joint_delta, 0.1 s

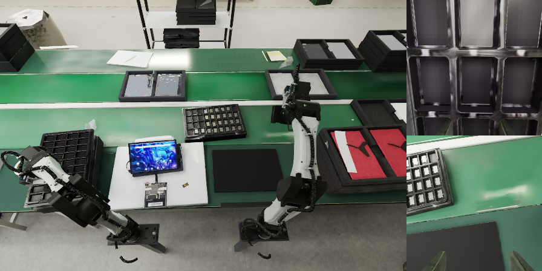R joints -11 95 110 -71 -2 -2, 395 -352 307, 55 -8 -83, -14 -99 0, 60. L joints 54 92 76 -58 -11 -43, 175 578 143, -1 31 -95, 99 15 4, 40. Camera -146 -5 990, 55 -2 -83, -3 -100 1

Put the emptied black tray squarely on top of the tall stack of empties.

R500500500500500500501 L496489489505503495485
